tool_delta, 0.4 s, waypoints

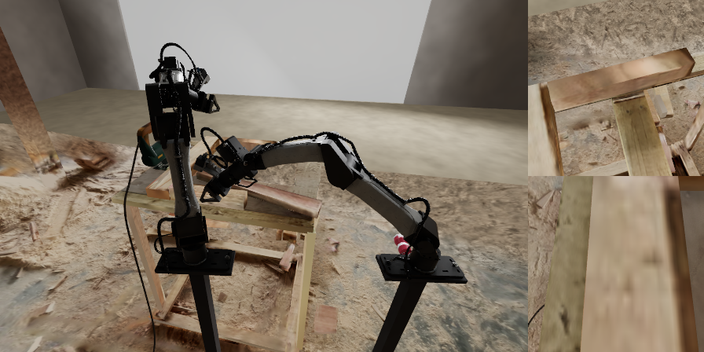R -196 513 753, -74 66 14, 20 2 98, 75. L -217 284 1001, 43 52 74, 87 -1 -50, 94. Camera 1292, 0 51 86, 100 0 0

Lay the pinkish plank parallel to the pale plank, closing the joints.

R514507463498500502501 L500500500500500500501
